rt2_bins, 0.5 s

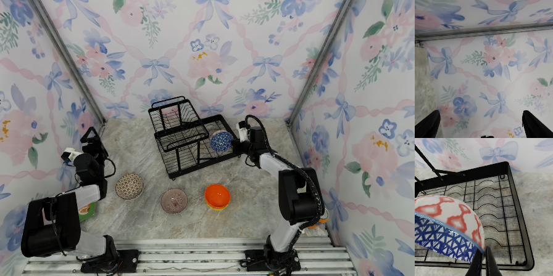R 473 -186 141, 71 45 -55, 37 -90 -25, 5. L 413 412 247, 95 30 9, -6 -12 99, 93. Camera -125 -42 895, 64 -2 -77, -1 -100 2

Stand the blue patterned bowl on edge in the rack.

0 139 135 118 122 126 133 255 128 128 128 128 128 128 0
